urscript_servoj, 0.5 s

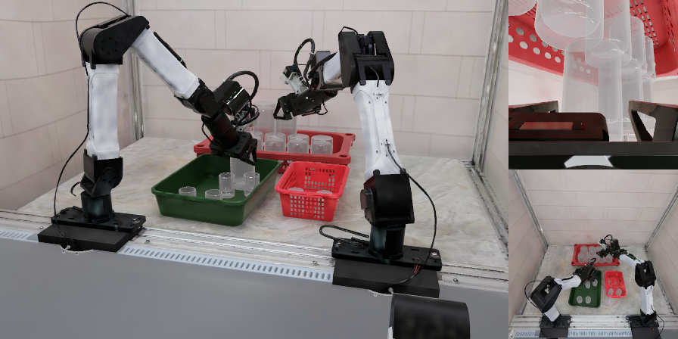R joints 21 126 101 -9 -27 -18, 538 -13 169, 52 68 -51, -80 60 -1, 82. L joints -40 95 50 -5 -13 -15, 338 69 81, 61 -23 -76, 35 94 0, 66. Camera -870 -264 489, 92 23 -33, 24 -97 0
servoj([0.3716, 2.1991, 1.7629, -0.1653, -0.4659, -0.3160]) # right
rq_move(30) # right
servoj([-0.6949, 1.6558, 0.8655, -0.0949, -0.2257, -0.2678]) # left
rq_move(75) # left

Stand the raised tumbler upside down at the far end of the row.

servoj([0.3306, 1.9754, 1.7906, -0.4651, -0.5032, -0.3211]) # right
servoj([-0.6821, 1.4881, 1.1035, -0.4015, -0.1961, -0.2882]) # left
rq_move(105) # left
